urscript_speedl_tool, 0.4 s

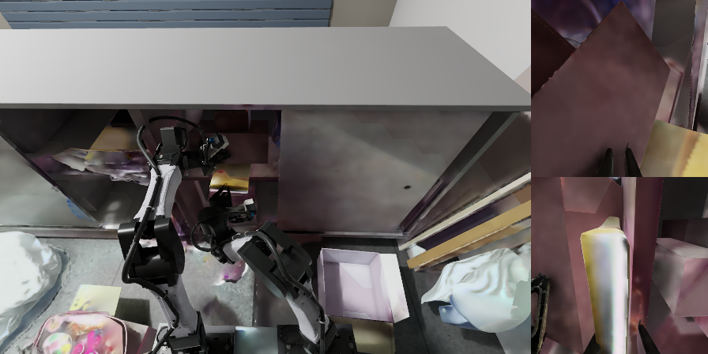R -147 667 512, 11 2 99, 0 100 -2, 24. L -141 570 584, 76 37 54, 41 38 -83, 8. Camera 1148, -1 76 65, 100 2 0

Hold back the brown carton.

speedl(in_tool([-0.004, -0.004, 0.011, 0.01, -0.02, -0.04]), a=5) # right
rq_move(148) # right
speedl(in_tool([0.006, -0.026, 0.000, 0.00, 0.00, 0.00]), a=5) # left
rq_move(231) # left
